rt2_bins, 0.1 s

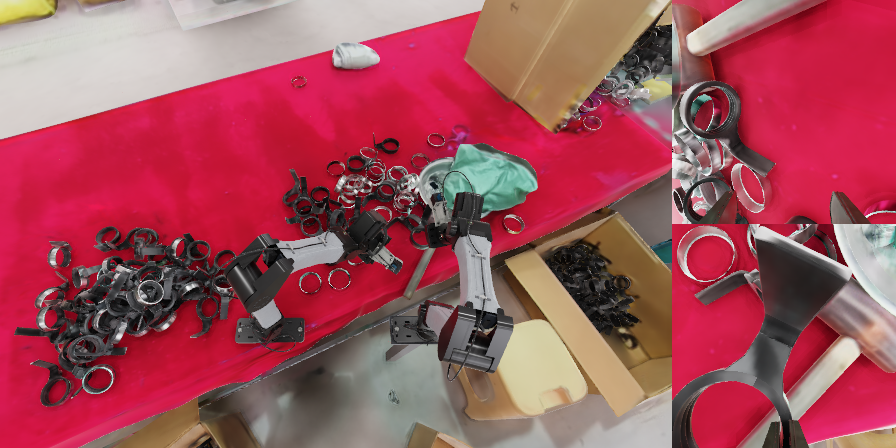R 255 -256 135, 46 10 -89, 20 -98 0, 7. L 240 -109 90, 32 -56 -76, -56 54 -63, 53. Camera -173 36 978, 48 0 -88, -1 -100 0

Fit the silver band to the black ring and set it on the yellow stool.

0 123 118 126 128 129 121 255 128 126 128 126 132 134 106
